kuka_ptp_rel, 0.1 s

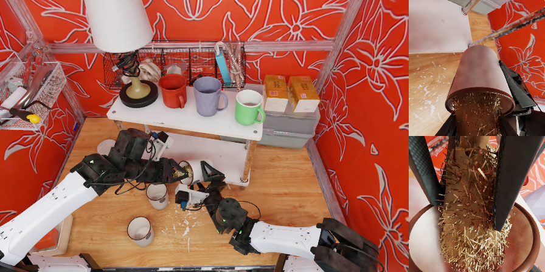R joints 60 73 26 54 35 -64, 262 -35 248, 90 43 9, 14 -47 87, 73. L joints -40 75 76 -43 26 -37, 236 19 277, 23 -76 -60, -33 -65 69, 41. Camera -126 -55 882, 64 0 -76, -1 -100 -1

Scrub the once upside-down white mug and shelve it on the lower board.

R: PTP_REL {A1 -0.20, A2 -0.05, A3 -0.05, A4 -0.01, A5 -0.17, A6 0.03}
R: GRIP(62.7)
L: PTP_REL {A1 -0.75, A2 0.06, A3 0.15, A4 -0.12, A5 -1.40, A6 5.12}
L: GRIP(31.0)
